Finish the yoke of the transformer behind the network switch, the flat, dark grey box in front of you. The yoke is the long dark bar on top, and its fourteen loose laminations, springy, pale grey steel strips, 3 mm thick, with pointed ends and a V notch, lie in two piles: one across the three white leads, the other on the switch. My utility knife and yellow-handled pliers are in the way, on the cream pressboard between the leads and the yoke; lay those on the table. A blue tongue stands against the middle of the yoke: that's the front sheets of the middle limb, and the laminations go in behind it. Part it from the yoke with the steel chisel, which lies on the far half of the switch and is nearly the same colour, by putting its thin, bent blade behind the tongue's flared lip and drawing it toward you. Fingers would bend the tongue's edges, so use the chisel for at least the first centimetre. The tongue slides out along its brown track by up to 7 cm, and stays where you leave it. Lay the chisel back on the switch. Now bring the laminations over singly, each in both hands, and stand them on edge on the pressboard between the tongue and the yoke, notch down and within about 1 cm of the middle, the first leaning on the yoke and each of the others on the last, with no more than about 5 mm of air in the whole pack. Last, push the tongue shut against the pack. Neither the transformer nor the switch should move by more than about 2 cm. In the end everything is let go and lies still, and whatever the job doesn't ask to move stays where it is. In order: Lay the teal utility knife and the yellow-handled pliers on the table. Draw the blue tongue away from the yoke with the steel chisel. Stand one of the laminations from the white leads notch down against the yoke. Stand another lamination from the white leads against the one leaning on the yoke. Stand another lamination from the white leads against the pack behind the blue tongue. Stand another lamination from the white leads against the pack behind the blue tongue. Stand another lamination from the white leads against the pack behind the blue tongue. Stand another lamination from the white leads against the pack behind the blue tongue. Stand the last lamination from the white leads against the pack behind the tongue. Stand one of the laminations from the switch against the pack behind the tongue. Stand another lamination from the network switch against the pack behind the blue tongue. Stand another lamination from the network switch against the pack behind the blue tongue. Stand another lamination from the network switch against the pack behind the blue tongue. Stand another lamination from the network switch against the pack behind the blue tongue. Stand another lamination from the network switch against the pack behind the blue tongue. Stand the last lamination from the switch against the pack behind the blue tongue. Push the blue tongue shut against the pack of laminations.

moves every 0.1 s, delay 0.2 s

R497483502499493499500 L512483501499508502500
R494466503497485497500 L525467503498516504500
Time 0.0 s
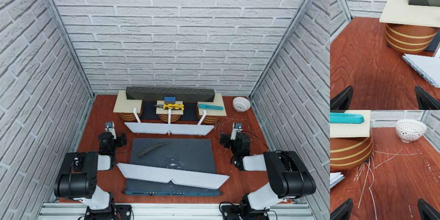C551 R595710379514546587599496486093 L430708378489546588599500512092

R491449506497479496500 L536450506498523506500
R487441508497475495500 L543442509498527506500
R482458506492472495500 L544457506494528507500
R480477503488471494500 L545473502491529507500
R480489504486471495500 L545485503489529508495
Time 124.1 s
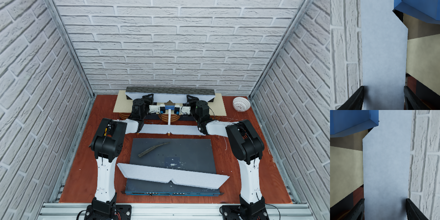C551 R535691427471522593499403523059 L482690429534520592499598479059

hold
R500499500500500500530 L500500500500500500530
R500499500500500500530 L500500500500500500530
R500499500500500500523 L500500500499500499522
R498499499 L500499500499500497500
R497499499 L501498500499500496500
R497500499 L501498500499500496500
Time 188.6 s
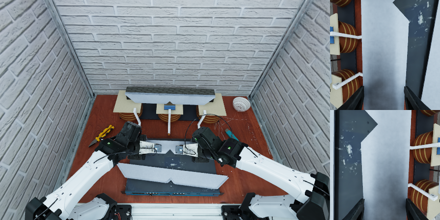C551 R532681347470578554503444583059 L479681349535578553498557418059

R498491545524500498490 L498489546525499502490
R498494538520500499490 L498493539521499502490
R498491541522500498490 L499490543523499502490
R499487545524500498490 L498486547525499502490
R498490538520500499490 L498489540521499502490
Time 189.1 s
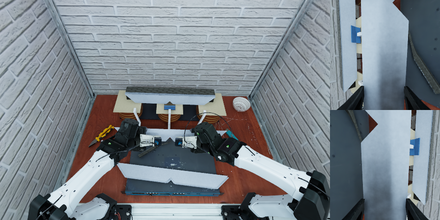C551 R532677360471564571502427568059 L479677361535564569499574432059

R498489541522500499490 L498488542523499502490
R499485544525500499490 L498485545526499502490
R499488537522500499490 L497488538523499502490
R498487539522499499490 L498486541523499501490
R498484543523500499490 L498483544524499501490
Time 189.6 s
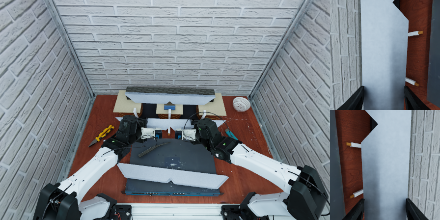C551 R533675374471548583501414550059 L479674375535547581499587450059

R499484544522500499490 L497484545523499501490
R499487546520499499490 L499486546521499502490
R499485547519499500490 L499483548520500501490
R498482551519498500490 L499481552520499502490
R497480540516498500490 L497480541517499502490
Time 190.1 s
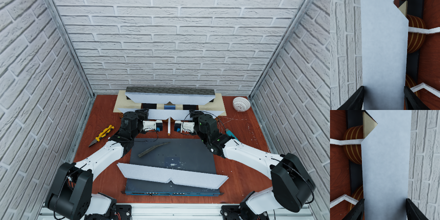C551 R533674389473533590500406535059 L480674391534532588500594466059

R497482539513498500490 L497481540514499501490
R498485541511498500490 L497484541512500502490
R498489548509498500490 L497488550510499502490
R499495538507498501490 L498493538508500502490
R498501536505498501490 L498500536506500502490
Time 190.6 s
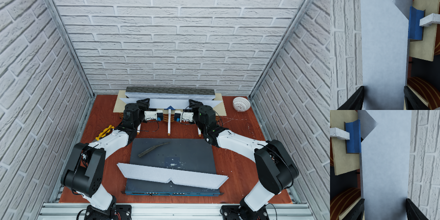C551 R534671406473525593500403526059 L480671407534524591501597475059

R498503538505498501490 L497502538506500502490
R498505546505498501490 L497505546506499502490
R498519537504498501490 L498518538505500502490
R498527525504498501490 L498526526505500502490
R498528515504498501490 L497527516505500502490
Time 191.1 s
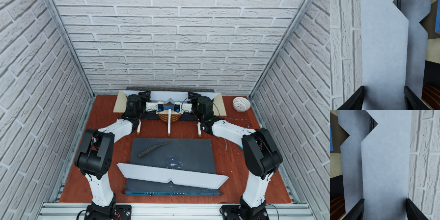C551 R534676420473524593499403525059 L481675421534523591501597475059

R499524512505499501490 L496523512505499502490
R499519509505499501490 L496519509506499502490
R499517507505499501490 L496516507506500502490
R500516505504499501490 L496516506506500502490
R500516504504499501490 L496516505505500502490
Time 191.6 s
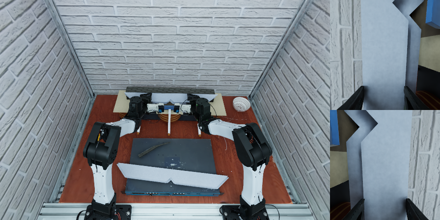C551 R534684423473524593499403525059 L481683424534523591501597476059

R500514503503499501490 L496513503504500502490
R500515503503499501490 L497513503504500503490
R500515504 L496514503503500503490
R500517504 L496516504503500503490
R500518504 L496517505503500502490
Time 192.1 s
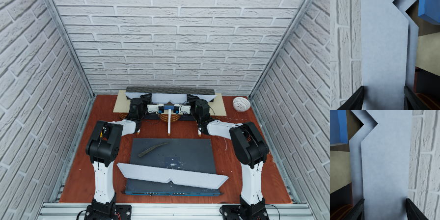C551 R534687424473522594499403523059 L481686425534521592501597477059

R500515503 L496514504503500502490
R500511503 L496510503503500502490
R500507502 L496506502503500502490
R500506502 L497505502503500503490
R500506502 L497505502503500503490
